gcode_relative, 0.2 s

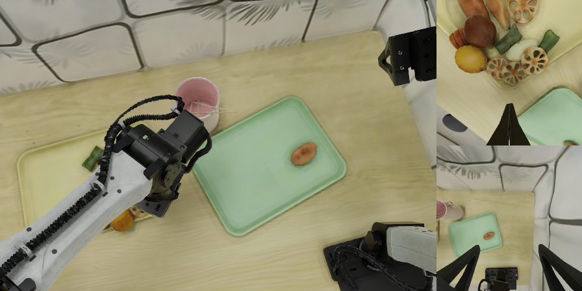R 282 -371 305, 48 -2 -88, -1 -100 2, 94. L 214 75 82, 1 11 -99, 78 -62 -7, 0. Camera 57 -3 797, 30 -8 -95, -25 -97 0

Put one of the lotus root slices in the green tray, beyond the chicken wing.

T2 G91 G1 X4.6 Y3.4 Z0.7 A0.0 B-1.0 C-5.5 S31.0
